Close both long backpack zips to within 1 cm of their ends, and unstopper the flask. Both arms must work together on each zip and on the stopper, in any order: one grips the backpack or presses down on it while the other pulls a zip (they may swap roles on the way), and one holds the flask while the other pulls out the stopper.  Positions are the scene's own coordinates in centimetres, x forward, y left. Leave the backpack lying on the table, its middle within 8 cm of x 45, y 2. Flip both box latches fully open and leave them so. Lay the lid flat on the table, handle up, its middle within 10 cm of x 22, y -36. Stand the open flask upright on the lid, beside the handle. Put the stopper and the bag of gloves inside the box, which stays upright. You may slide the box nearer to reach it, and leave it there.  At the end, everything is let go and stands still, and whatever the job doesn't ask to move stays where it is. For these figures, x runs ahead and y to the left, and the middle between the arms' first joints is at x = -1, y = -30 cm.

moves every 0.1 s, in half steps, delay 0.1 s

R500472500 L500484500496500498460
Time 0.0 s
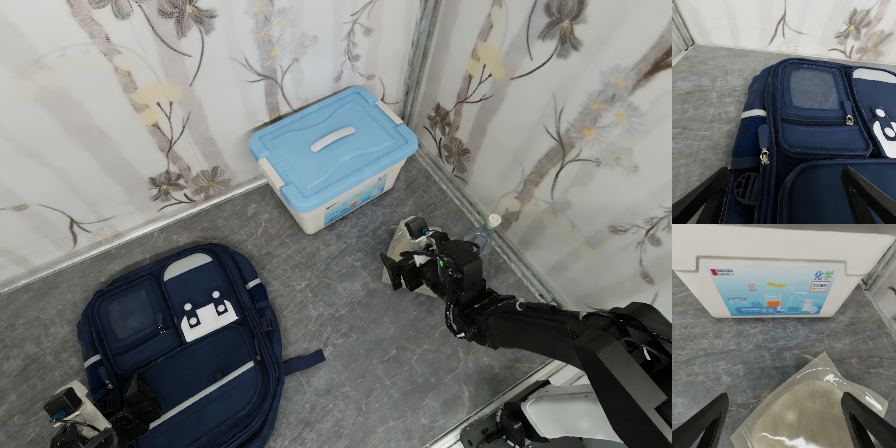C560 R534678340458549576586494551096 L398678267462547580586487549096

R500444500 L500470500493500496460
R499412502 L495464504488500493460
R495388509 L494464508483500493465
R497394505 L494486503476500489475
R475428487490492493489 L494504499467500485492
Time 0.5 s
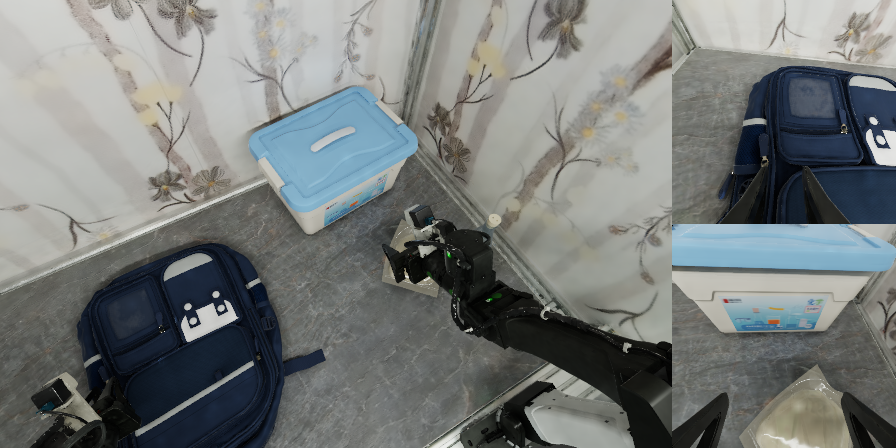C560 R534665340457547577586494551096 L397672268463551577586487550027

R454454471483482484489 L491508500464500483500
R447474467483480482493 L491506500467500485500
R439488461484480483500 L490516497466500484500
R436498459485480481500 L491528491461498484500
R425504458485478481500 L489526494459498483500
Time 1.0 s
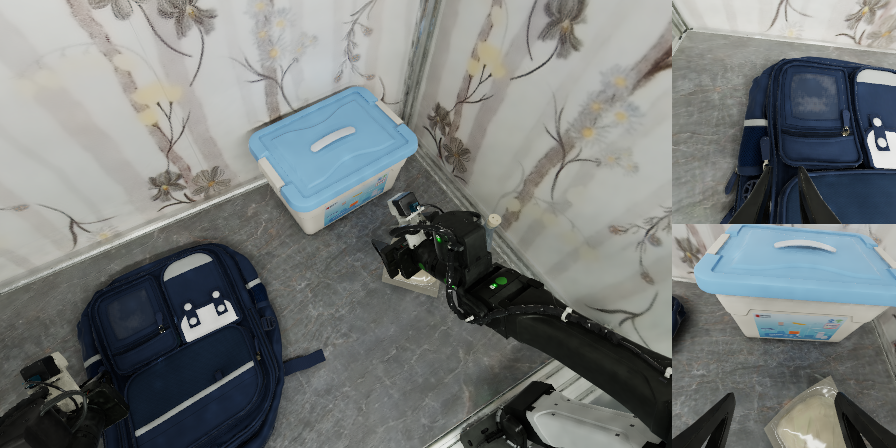C560 R524657335452554569579494561085 L395670271468566568585488552023

R448502474491486484500 L493518492468500487500
R450502475492488485500 L491516491468500487500
R443502474492488485500 L491520488466500486500
R425500466491484486500 L484516496465498486500
R444496477494488490500 L489514492472498489500
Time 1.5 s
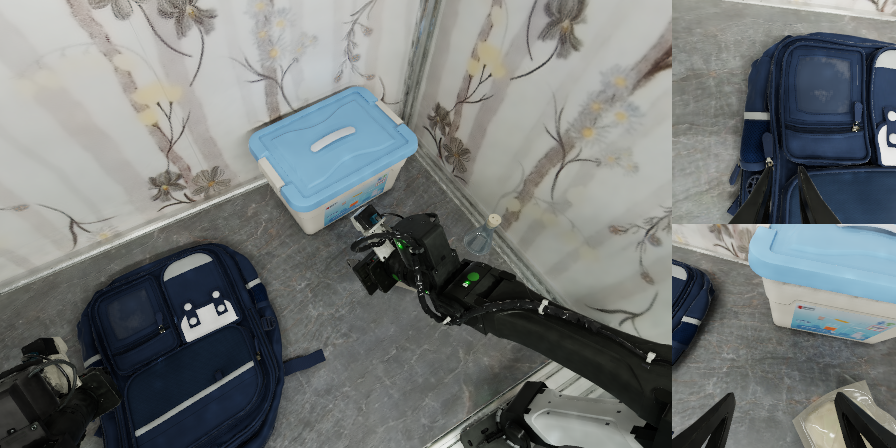C560 R511659328450565557570491571085 L393671273475580555584490554023

R447498476494490490500 L491514488470498488500
R443500474494490490500 L491514486466500486500
R423502466492486489500 L486512492465500486500
R443500474493490492500 L491512488473500488500
R445502475493490492500 L494516481469500486500
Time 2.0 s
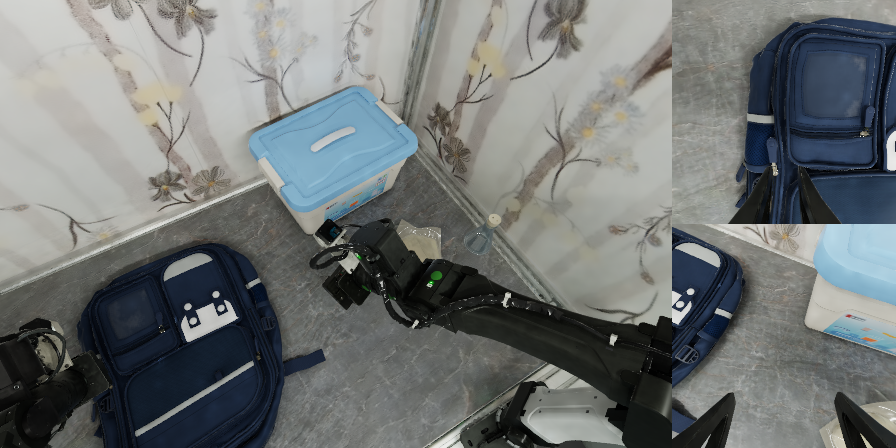C560 R497662321449571548560491579085 L390671275480588542583492555023

R443502471492490489500 L494516481465500486500
R424504464492486489500 L490512490463500485500
R443502471493490492500 L494514486470500488500
R447506472494490490500 L499516477469498486500
R445508468492490489500 L497516476466498484500
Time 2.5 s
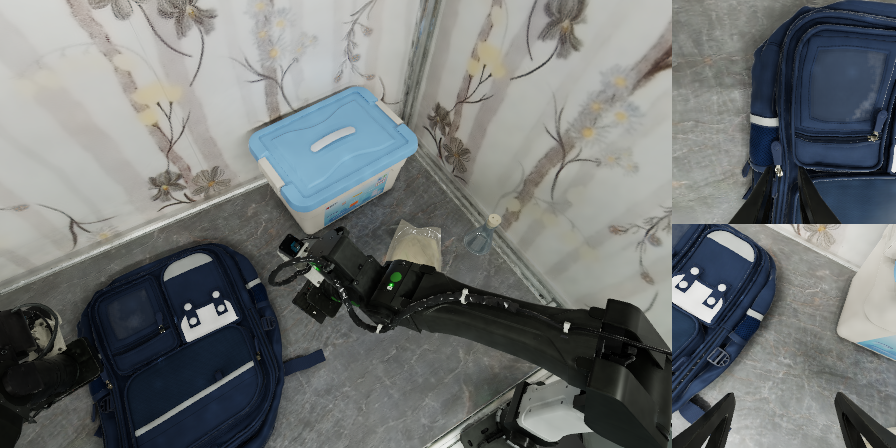C560 R486664315449577539552491585085 L388672277487595529583494556023

R426510460492486489500 L491512484463500485500
R443508467493488492500 L493514478468500487500
R447510467491488491500 L500516470468500487500
R444510465490488490500 L504514468469500486500
R426512456490484490500 L496510478471500487500
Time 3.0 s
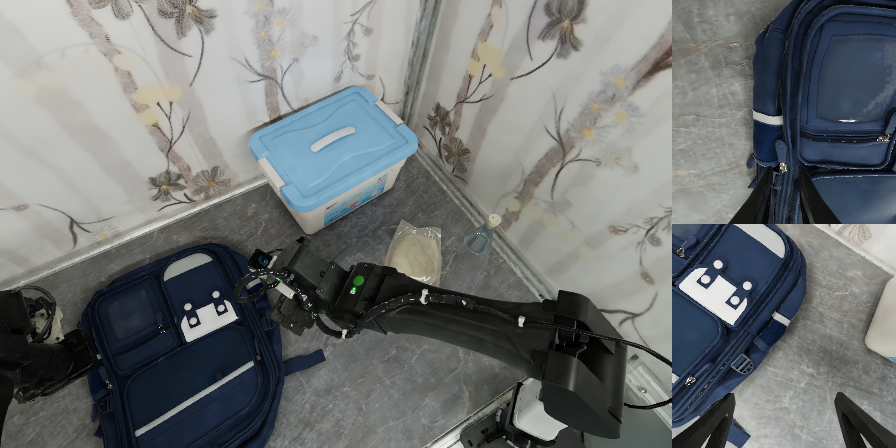C560 R474667309451581532544491589085 L386673278493599515582497557023

R443512458491486491500 L499512477474500489500
R448520456490486490500 L504514471480500491500
R446520457489486487500 L507512470483500493500
R430522453489482487500 L504508475487500495500
R448518458490486490500 L502508479490500497500
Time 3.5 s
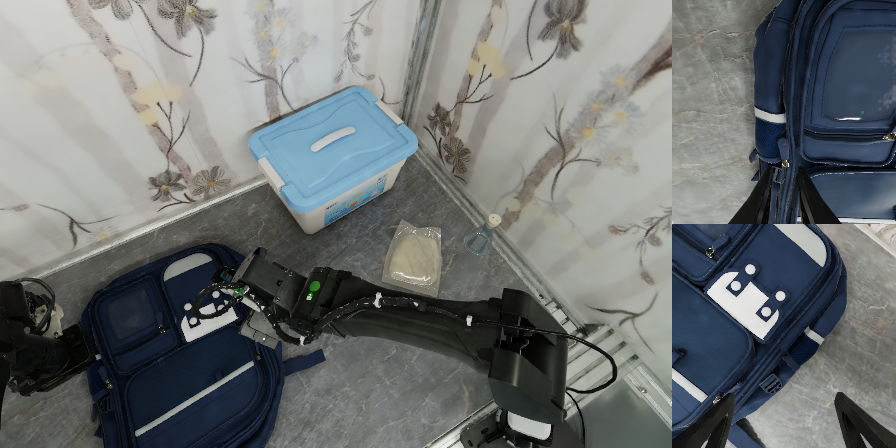C560 R461670303454585524535493593085 L385673277497600508582498557023

R454528455489484487500 L501506482490500497500
R454532455489482487500 L500506487492500498500
R437536453489480487500 L500506491
R457532457491482488500 L500504496
R470542459490482485500
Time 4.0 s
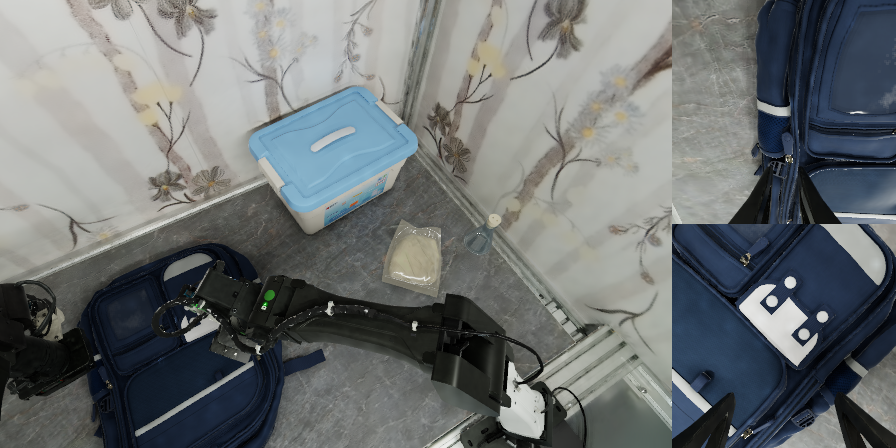C560 R449676296456589515526497596085 L386674275498600504582500557023

R480544466491484486500
R474546472492484489500 L498498504
R484536475493488492500
R493534478494490494500
R495526484496492498500
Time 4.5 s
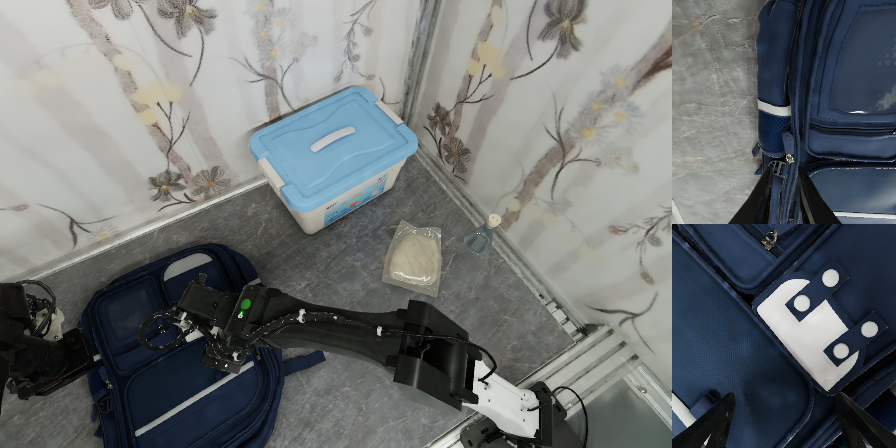C560 R445684292461592509520499598085 L385674275498600504582500557023

R495526488498494499500
R497532489498494499500
R498534487499494497500
R497534489499494497500
R497536489499494497500
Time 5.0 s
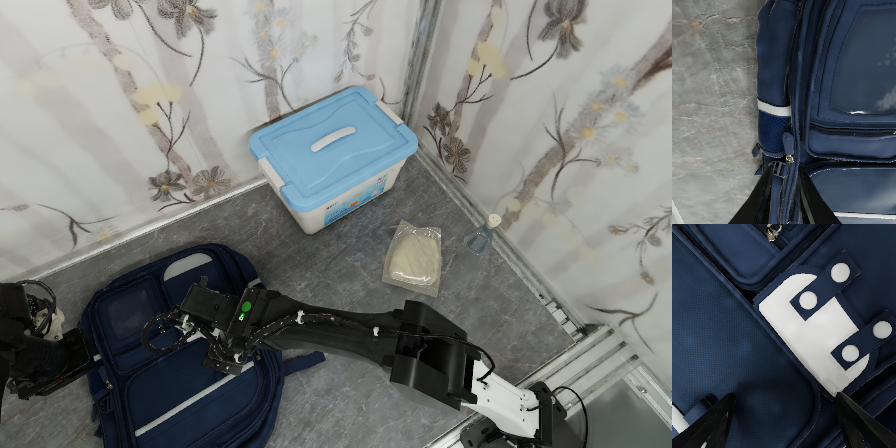C560 R444686292461592508520500598085 L385674275498600503582500557023

R499542488497494496500
R502546488498494495500
R505544487498494492500
R509544487498496492500
R511544488499496490500
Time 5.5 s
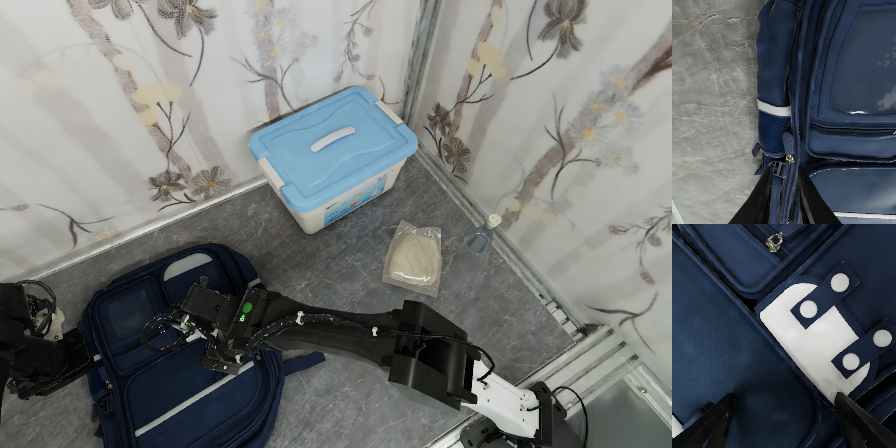C560 R443687292458590508519500598085 L385674275498600503582500557023

R511544488499496490500
R514544487498496487500
R515544485498496487500
R515542485498496487500
R516542488498496487500
R517542486498496487500 L500506500
R517542486498496487500 L502512501500498500500
R516542488498496487500 L502518501
R516542488498496487500 L503524499
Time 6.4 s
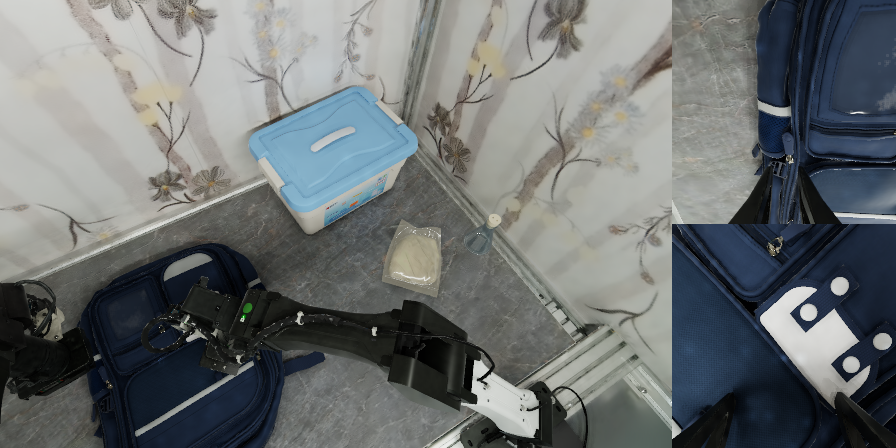C560 R442687292457590508519500598085 L385674276498600504582500557023

R516542488498496487500 L505528498
R516542488498496487500 L504530500498496499500
R516542488498496487500 L504528500
R516542488498496487500 L504528502
R516542488498496487500 L506526501500496500500
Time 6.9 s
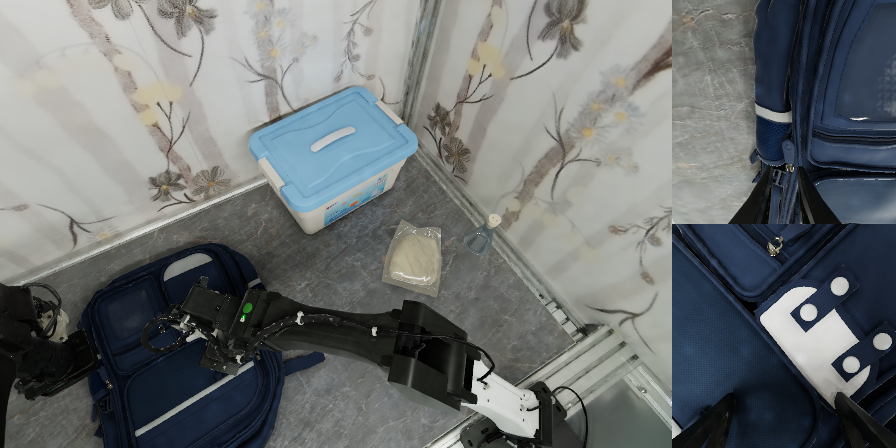C560 R442687292457590508519500598085 L385678275498600503582500558023

R516542488498496487500 L506526501
R516542488498496487500 L506526501
R516542488498496487500 L505522503
R516542488498496487500 L505522503
R516542488498496487500 L506526501
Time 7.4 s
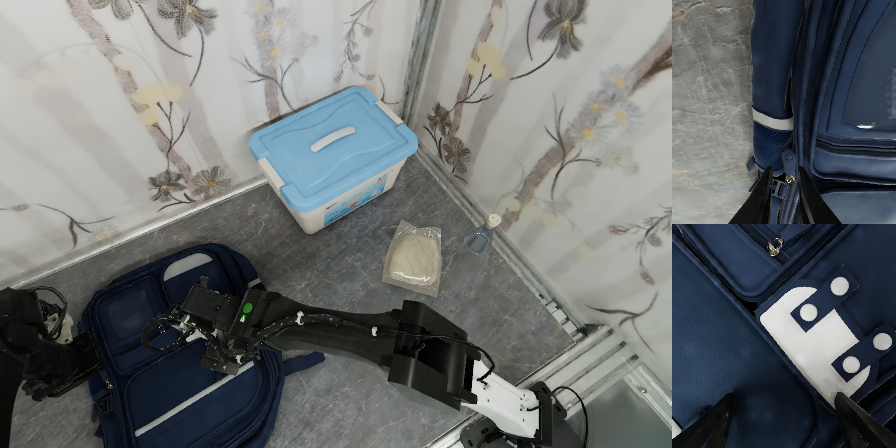C560 R442687292457590508519500598085 L385681276498600504581500559023

R516542488498496487500 L507528499
R516542488498496487500 L507528499
R516542488498496487500 L507528499
R516542488498496487500 L505526498
R516542488498496487500 L505526498
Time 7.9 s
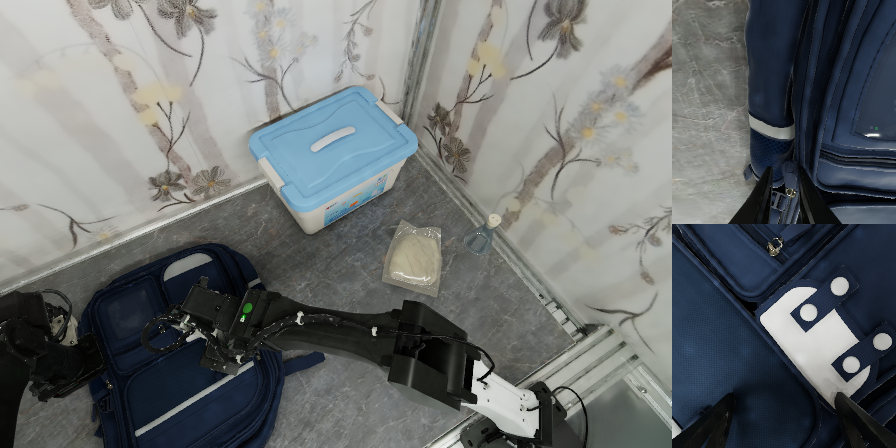C560 R442687292457590508519500598085 L385684276498600504581500559023

R516542488498496487500 L507526499
R516542488498496487500 L507524499
R516542488498496487500 L507524499
R516542488498496487500 L507526499
R516542488498496487500 L507526499
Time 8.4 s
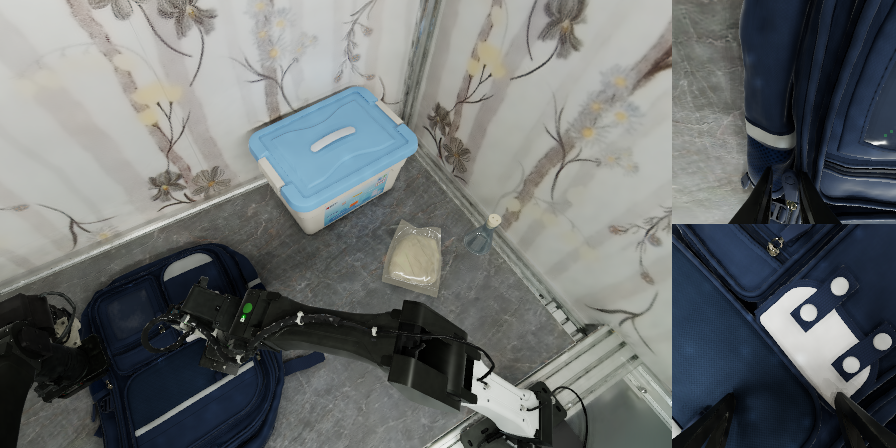C560 R442687292457590508519500598085 L385687276497600504581500559023

R516542488498496487500 L507530499
R516542488498496487500 L507536499
R517540486498496487500 L500500500500500500500
R516538488498496487500 L500500500
R516534488498496487500
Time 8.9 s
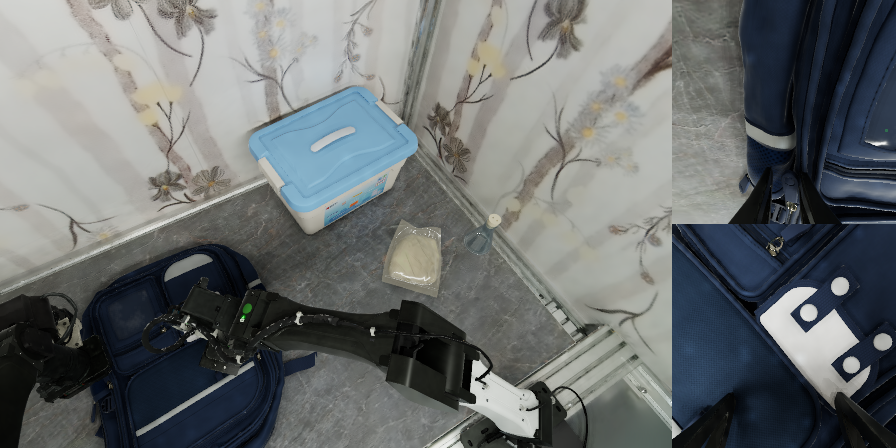C560 R442688292457590508519500598085 L385688276497600505581500559023

R516534488498496487500
R516534488498496487500
R516534488497496489500
R516534488497496489500 L502500501500500500495
R516534488498496487500 L502500501500500500495
R516534488498496487500 L502500501500500500492
R516534488498496487500 L500500500500500500492
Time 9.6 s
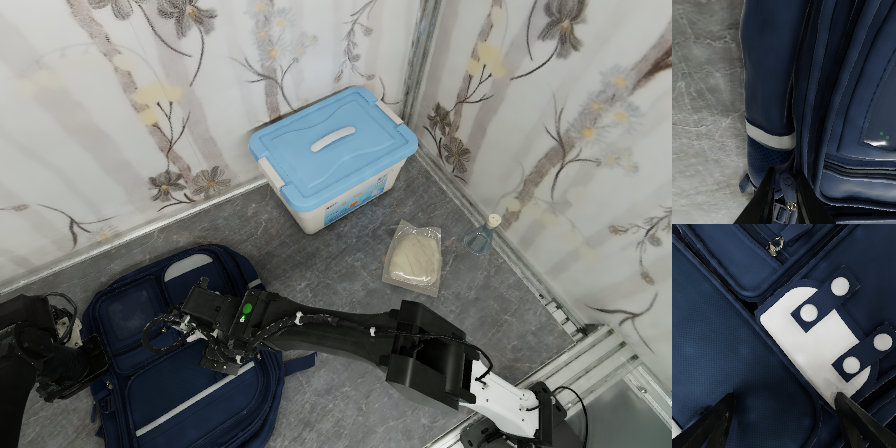C560 R442688292457590508519500598085 L385687276497600505581500559017

R516534488498496487500 L502500501500500500493
R516534488497496489500 L502500501500500500494
R516534488497496489500 L502500501500500500495
R516534488498496487500 L502500501500500500495
R516534488498496487500 L500500500500500500506
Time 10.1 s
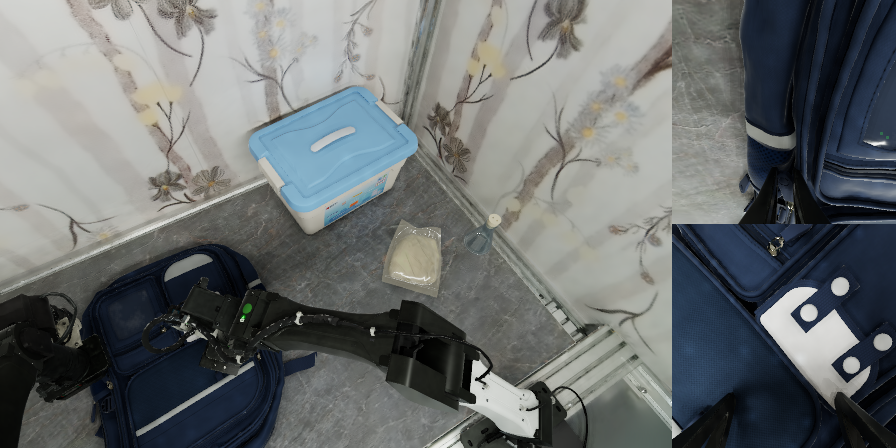C560 R442688292457590508519500598085 L385687276497600505581500559014

R516534488498496487500
R516534488498496487500
R516534488498496487500
R516534488497496489500
R516534488497496489500
R516534488498496487500
R516534488498496487500
R516534488498496487500 L503492495
R516534488498496487500 L507482488500498500500
R516534488498496487500 L511474479500496500500
R516534488498496487500 L519468469500494500500
R516534488497496489500 L530468448498490499500
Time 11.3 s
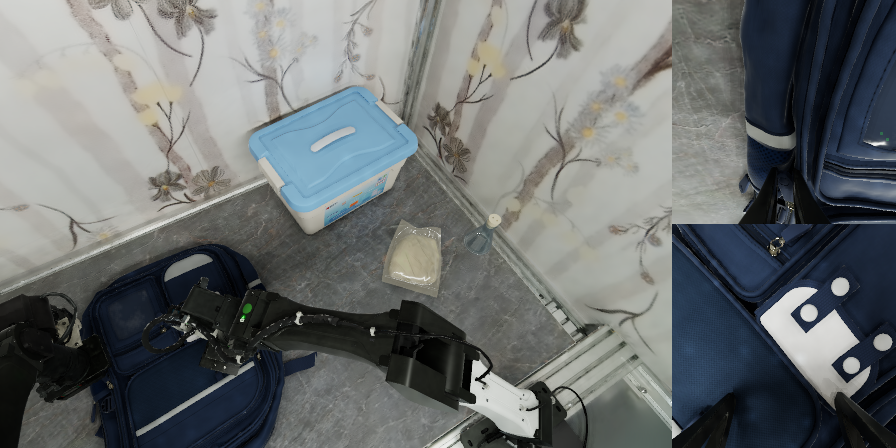C560 R442688292457590508519500598085 L385687275497600505581500559014

R516534488497496489500 L541472429496488498500
R516534488498496487500 L546478418497490496500
R516534488498496487500 L545480420499494497500
R516534488498496487500 L544480422
R516534488498496487500 L545482424
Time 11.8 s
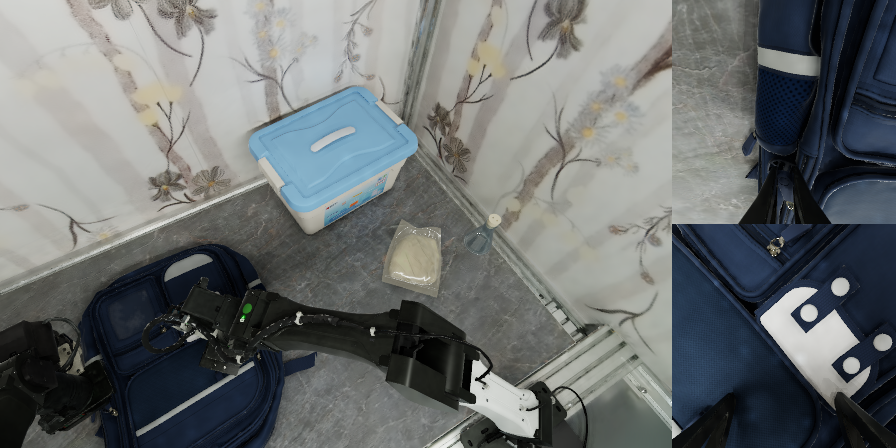C560 R442688292457590508519500598085 L391686263496600502578502563014

R516534488498496487500 L545480424
R516534488498496487500 L546480427
R516534488498496487500 L549476431
R516534488497496489500 L553474431
R516534488497496489500 L558474434
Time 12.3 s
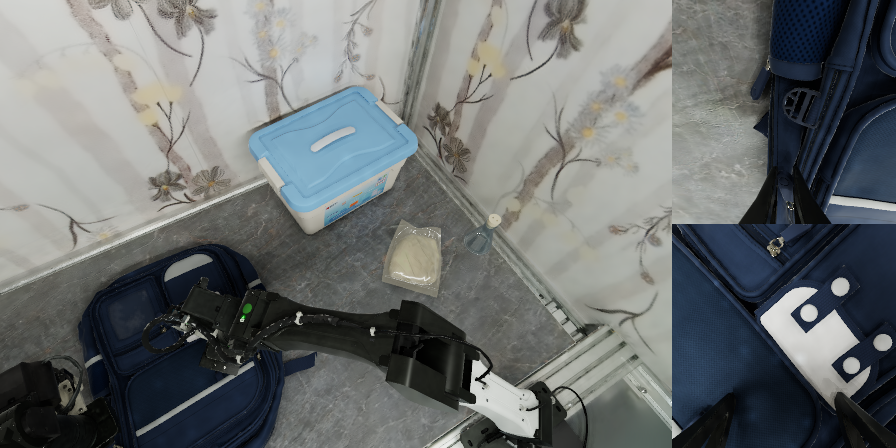C560 R442688292457590508519500598085 L398685248495600501577503564014

R516534488498496487500 L562476436505502496500
R516534488498496487500 L571480443505492496500
R516534488498496487500 L578484449503482495500
R516534488498496487500 L576488455502466496500
R516534488498496487500 L574490463503454495500
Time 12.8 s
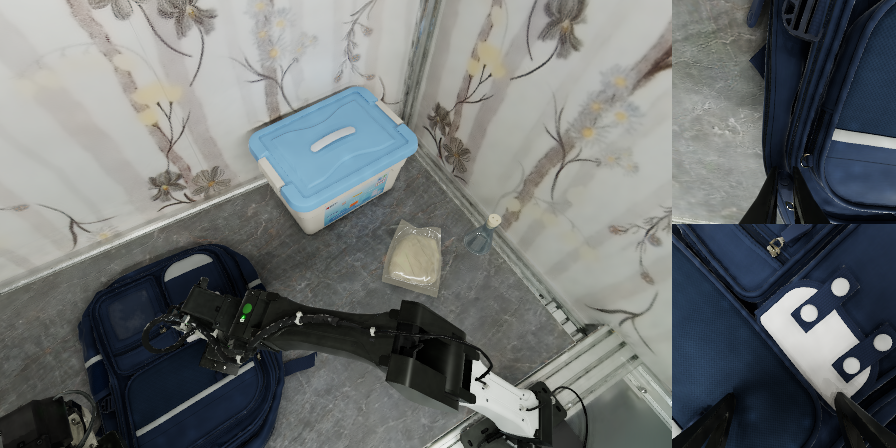C560 R442688292457590508519500598085 L408682237494600502574503567014

R516534488498496487500 L567492472503446495500
R516534488498496487500 L559492479505440496500
R516534488498496487500 L552494487505438498500
R516534488497496489500 L549494493505436498500
R516534488497496489500 L548494496504436500500
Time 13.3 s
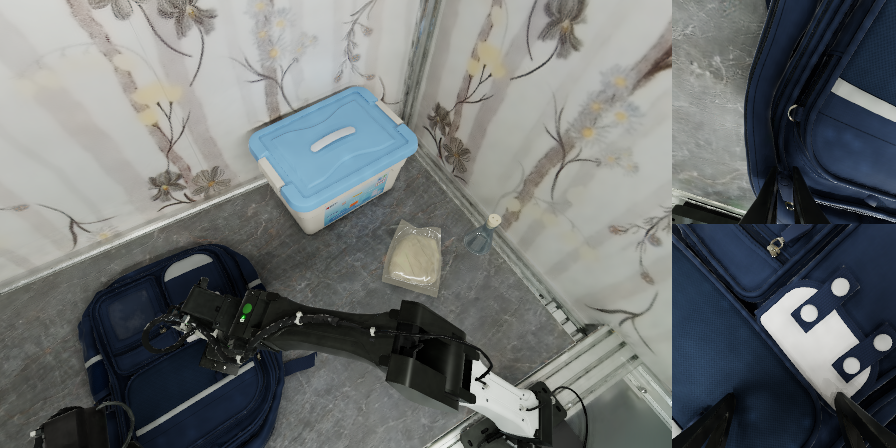C560 R442688292457590508519500598085 L420681233495600500552503585014

R517534486498496487500 L546494500504436500500
R516534488498496487500 L545496501504434500500
R516534488498496487500 L541494504506434501500
R516534488498496487500 L543496505504434500500
R516534488498496487500 L546496507504434500500
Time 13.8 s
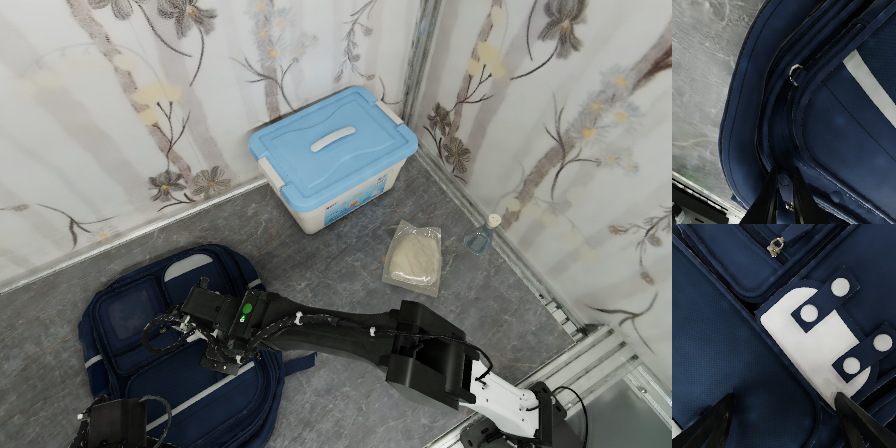C560 R442688292457590508519500598085 L429681234495600499520502598014

R517534486498496487500 L545496508503442499500
R516534488498496487500 L540496510501450498500
R516534488498496487500 L534494509501458498500
R516534488498496487500 L528494508501466498500
R516534488498496487500 L522492505503474499500
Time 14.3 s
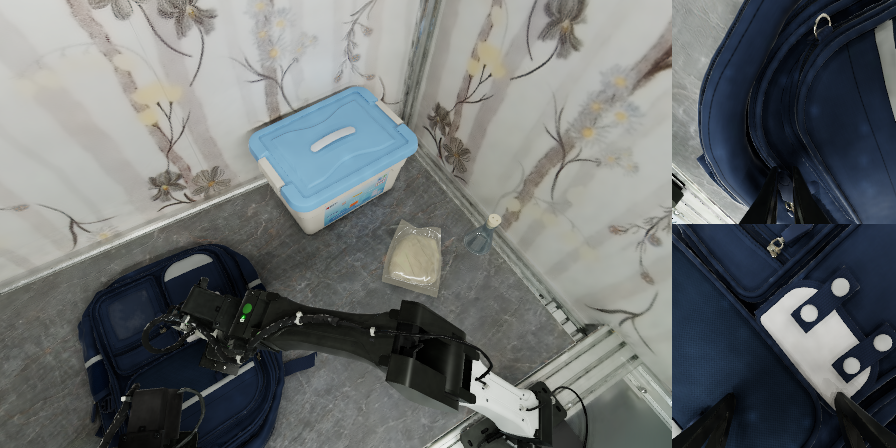C560 R442688292457590508519500598085 L437682237494600498492502600014

R517534486498496487500 L518492505503480499500
R516534488498496487500 L517492507503484499500
R516534488498496487500 L519492508501488498500
R516534488498496487500 L520492509501488498500
R516534488498496487500 L515492506503492499500
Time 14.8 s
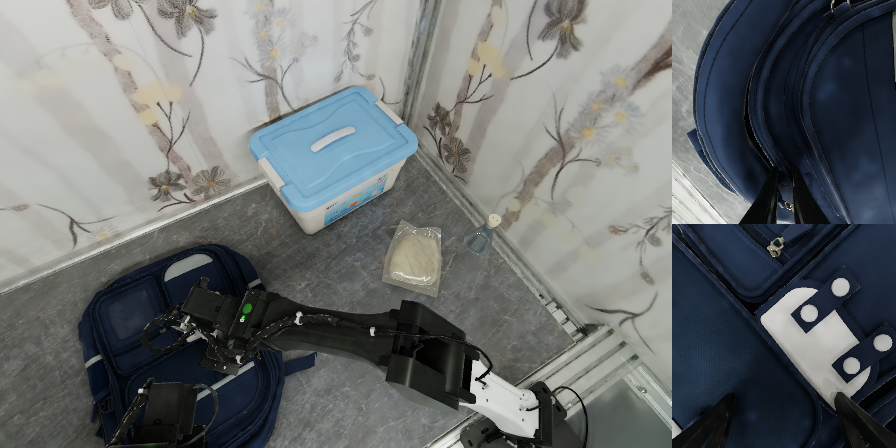C560 R442688292457590508519500598085 L440682238494600497482502598014

R516534488498496487500 L510492503503494499500
R516534488497496489500 L505492503
R516534488498496487500 L504492502
R516534488498496487500 L504492502
R517534486498496487500 L504492502
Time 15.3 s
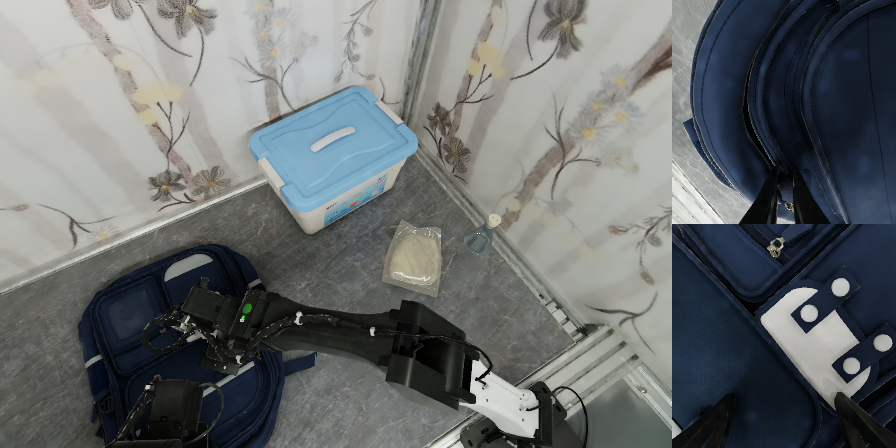C560 R442688292457590508519500598085 L441682238494600497479502598014

R516534488498496487500 L504494502
R517534489498496487500 L504494502
R517534486498496487500 L502494501
R517534486498496487500 L502496501
R516534488498496487500 L502496501
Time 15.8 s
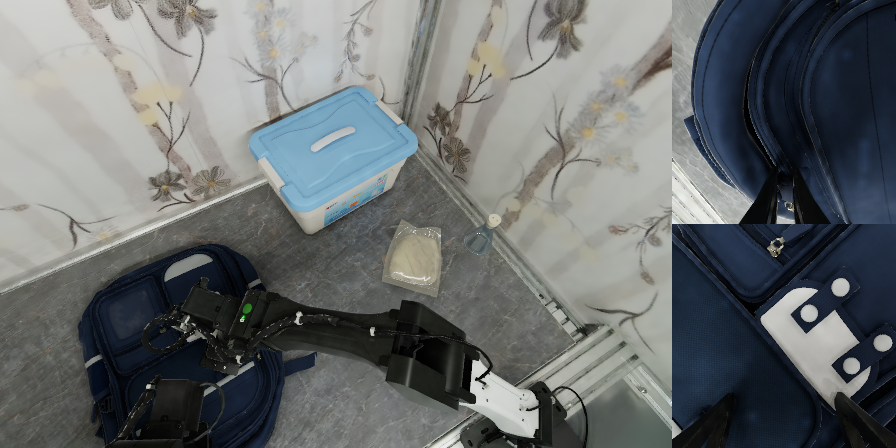C560 R442688292457590508519500598085 L441682238494600497479502598014

R517534489498496487500 L502496501
R517534489498496487500
R517534486498496487500
R516534488498496487500
R517534489498496487500
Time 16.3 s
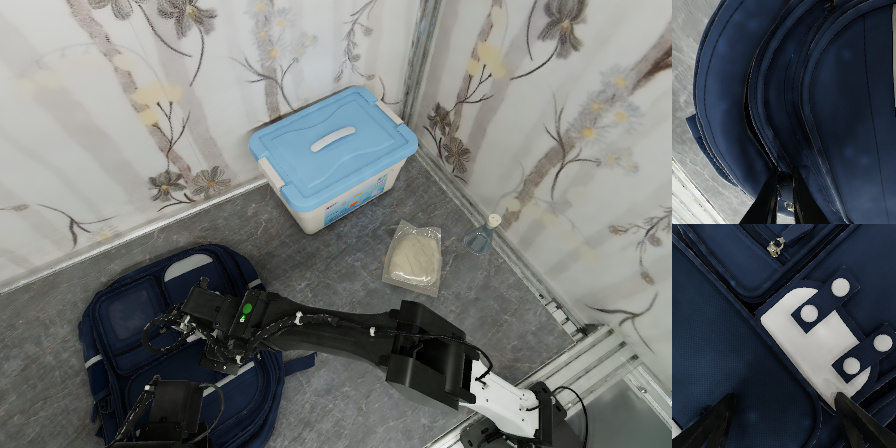C560 R442688292457590508519500598085 L441681238494600497479501598014

R517534486498496487500 L500500500501500498514
R517534486498496487500 L500500500500500500513
R517534489498496487500 L498500499500500500508
R517534489498496487500 L496502498
R517534486498496487500 L497480496499504502500
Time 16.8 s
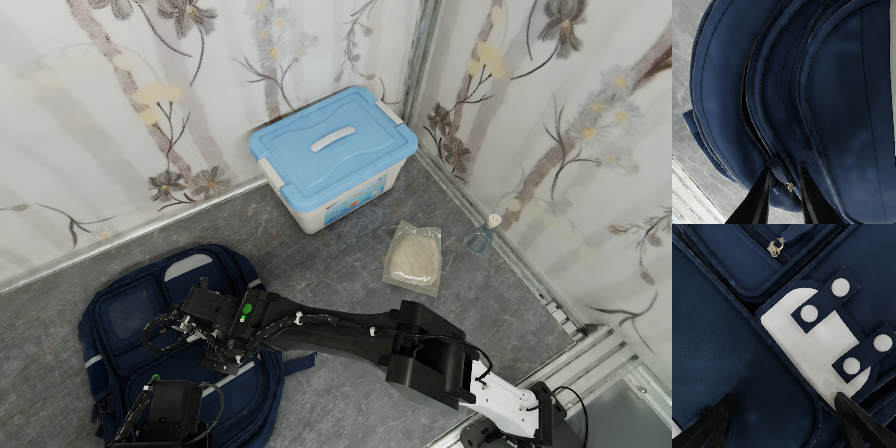C560 R442688292457590508519500598085 L442681239495600499479500598026

R517534486498496487500 L497458496499508502500
R517534486498496487500 L490454497501522503500
R517534486498496487500 L483464493498536504500
R517534489498498487500 L473482488495548504500
R516534488498496487500 L464492492494554506500
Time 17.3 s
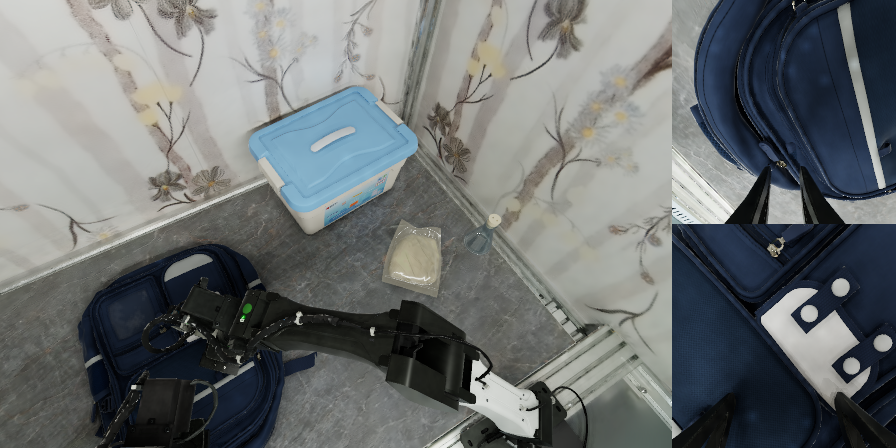C560 R442688292457590508519500598085 L441674241495600503489496599026

R517534486498496487500 L454494498499556506500
R517534486498496487500 L450494505501560507500
R518534487498496487500 L446496512503562506500
R518534487498496487500 L443498517505562507500
R517534489498498487500 L441498521506564506522
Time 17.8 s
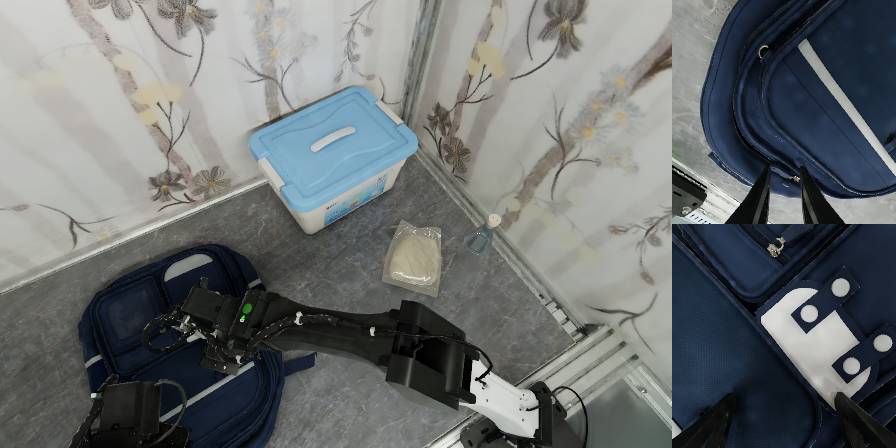C560 R442688292457590508519500598085 L433673241494600505519496598026

R518534487498496487500 L442500523506564506522
R518534487498496487500 L441504525506564506512
R517534486498496487500 L441508525505566507500
R518534487498498487500 L441512525503566506500
R517534489498498487500 L440510527506566506500
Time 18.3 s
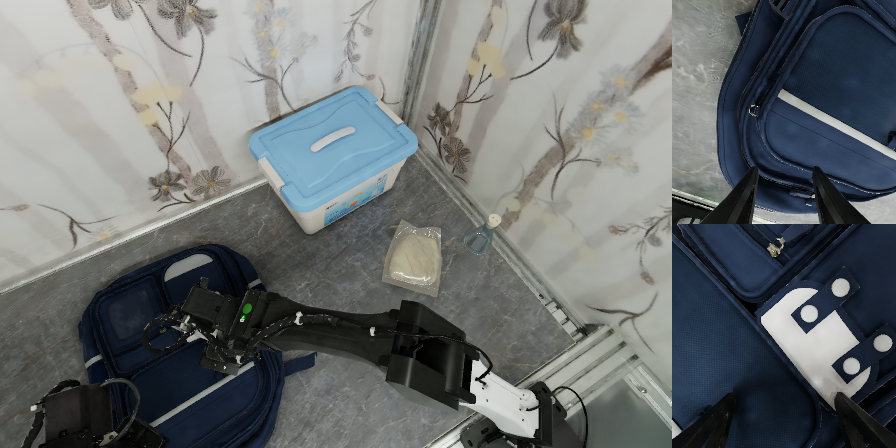C560 R442688292457590508519500598085 L421672243495599510550494586048

R518534487498496487500 L439510529506564506500
R517534486498496487500 L439510529508564506500
R517534486498496487500 L439512529508564506500
R518534487498498487500 L438512526508566506500
R518534487498498487500 L438514526508566506500
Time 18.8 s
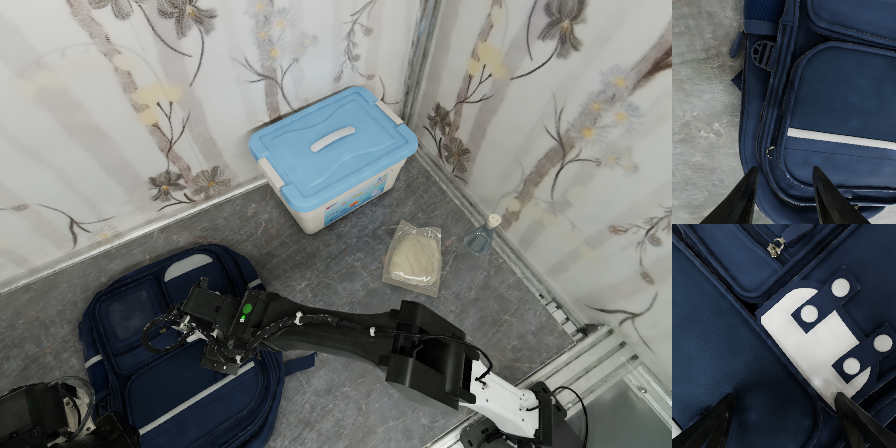C560 R442688292457590508519500598085 L409673246496599515576493565048

R517534486498496487500 L438514526510564507500
R517534486497496489500 L438514526511564506500
R517534486497496489500 L438514526511564506500
R518534487498498487500 L438516526511564506500
R518534487498498487500 L441518525511564506500
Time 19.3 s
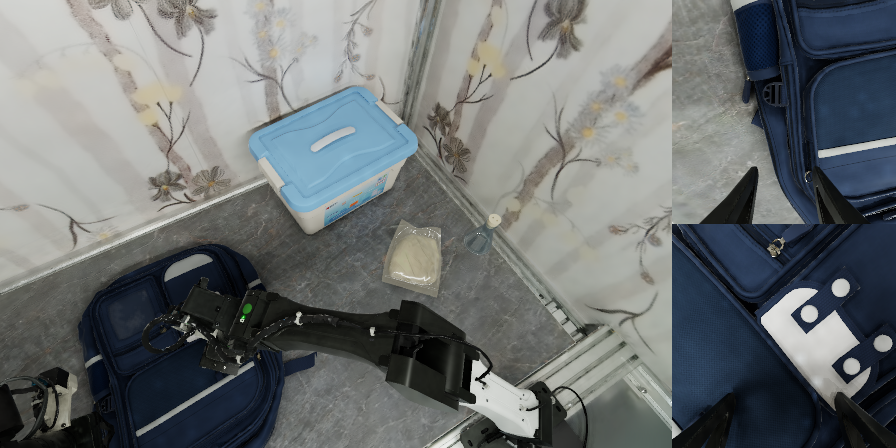C560 R442688292457590508519500598085 L397675249500598519593494535048

R517534489498498487500 L444520524511564506500
R517534486498496487500 L445520523512562504500
R517534486498496487500 L464518517510548503500
R517534486498496487500 L470518513508544502500
R517534486498496487500 L475520512508540502500
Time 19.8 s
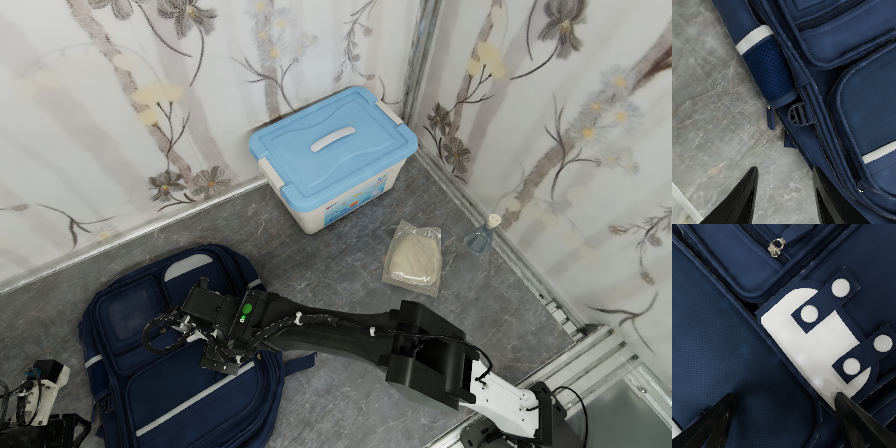C560 R442688292457590508519500598085 L386677253503597523600496504048

R517534486498496487500 L472520514508538502500
R518534487498498487500 L476520510505530498500
R518534487498498487500 L481520510505526498500
R518534487498496487500 L484518509505524498500
R517534486498496487500 L486520506504522497500
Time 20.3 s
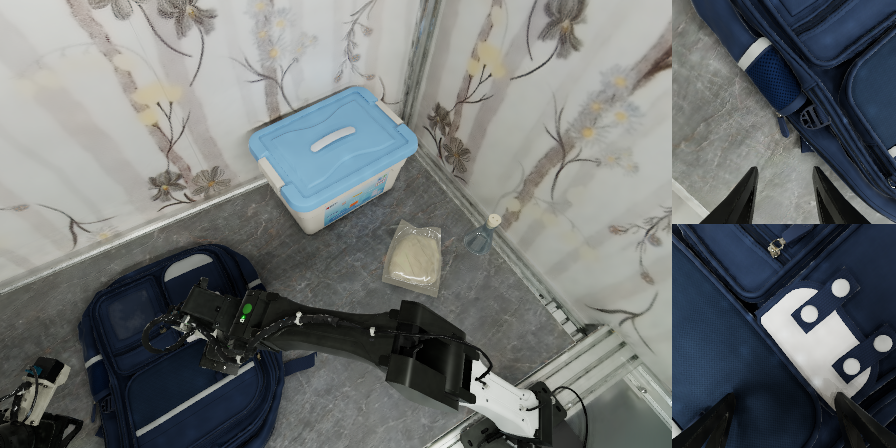C560 R442688292457590508519500598085 L382678255505597526599498486048

R517534486498496487500 L486522506504522497500
R518534487498496487500 L486522506504520497500
R518534487498496487500 L491520504505516496500
R517534486498496487500 L496516503503510495500
R518534487498498487500 L499514502503506495500
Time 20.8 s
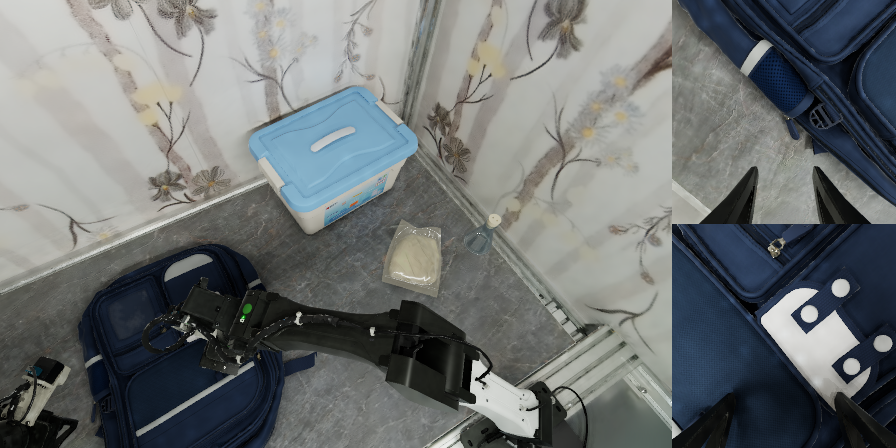C560 R442688292457590508519500598085 L379679255506596526597500476048

R518534487498498487500 L501514503503504495500
R517534486498496487500 L501516503503504495500
R517534486498496487500 L502516501501504494500
R518534487498496487500 L502514501
R518534487498498487500 L500508500
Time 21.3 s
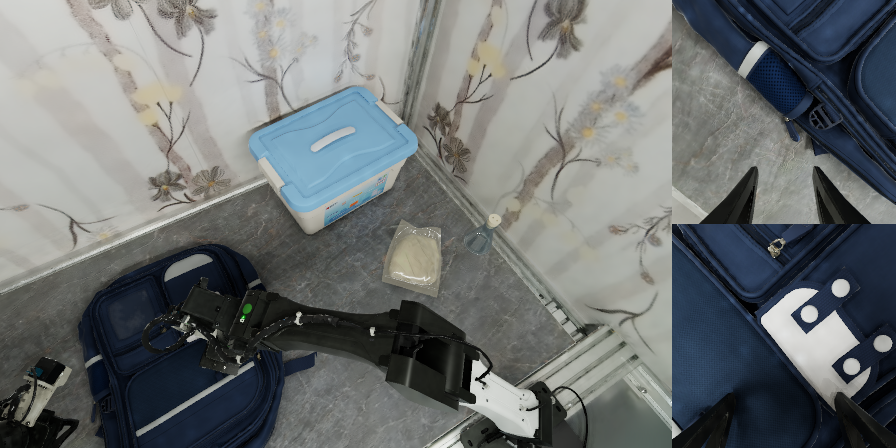C560 R442688292457590508519500598085 L379680256508596527597499474048

R518534487498496487500
R517534486498496487500
R517534486498496487500
R518534487498496487500
R518534487498496487500
R518534487498498487500 L502506501
R518534487498498487500 L503512504
R518534487498498487500 L503518504
R517534486496496486500 L504522505
R517534486495496488500 L506526506
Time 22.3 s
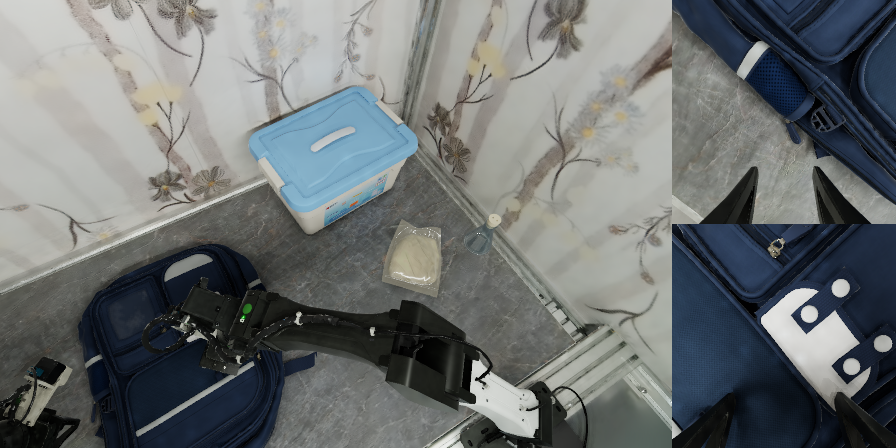C560 R442688292457590508519500598085 L378681256509596528596498473048

R517534486497496489500 L509530505
R516534488497498489500 L511532506
R518534487498498487500 L511534506
R518534487498498487500 L511532506
R518534487498498487500 L512532507
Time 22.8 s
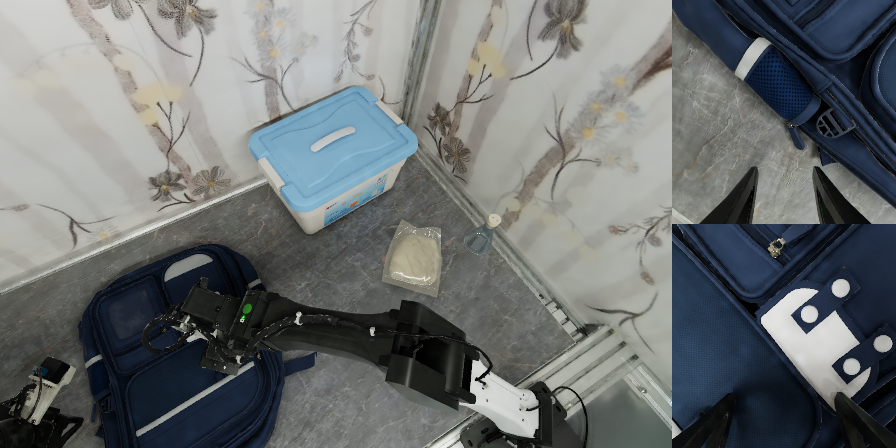C560 R442688292457590508518500598085 L378684257509596528596499473048

R518534487498498487500 L511530506
R518534487498496487500 L510532503
R518534487498496487500 L508530502
R518534487496496486500 L509532500
R518534487498498487500 L509532500
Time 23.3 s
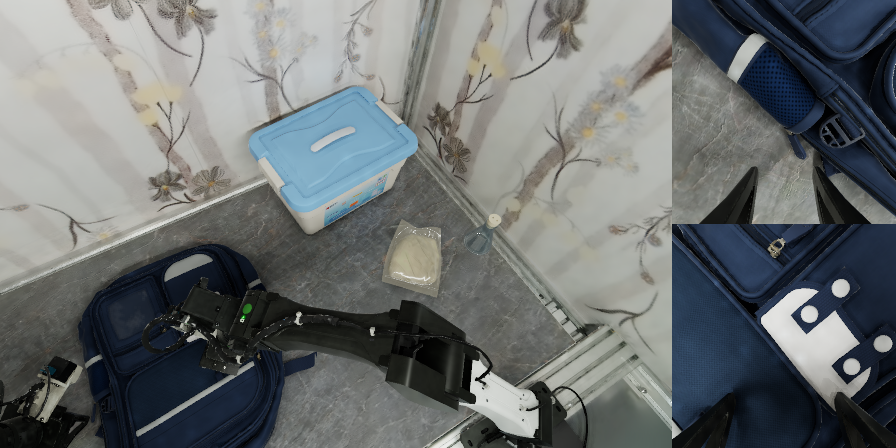C560 R442688292457590508518500598085 L378688258509596528596499473048

R518534487498498487500 L510530499
R517534489498498487500 L509530500
R517534486498496487500 L509530500
R518534487496496486500 L509530500
R518534487498498487500 L510532499
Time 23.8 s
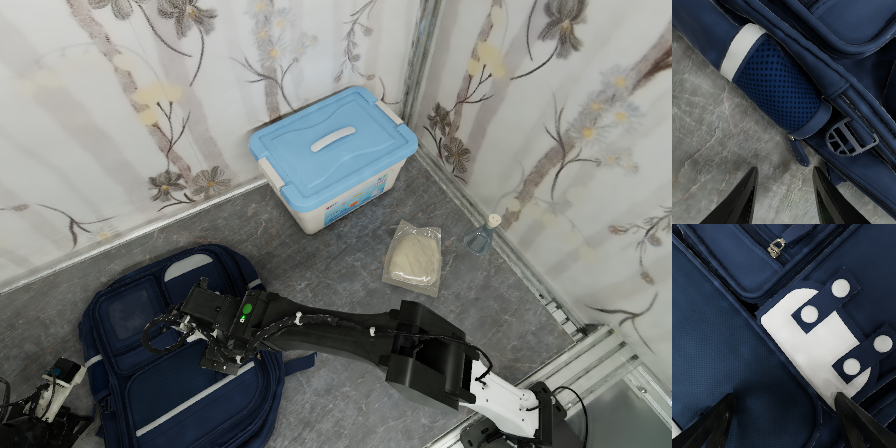C560 R442688292457590508518500598085 L378691258509596528596499473048

R518534487498498487500 L510532499
R518534487498498487500 L510530499
R518534487498496487500 L510530499
R517534486496496486500 L509530500
R518534487496496486500 L509528500
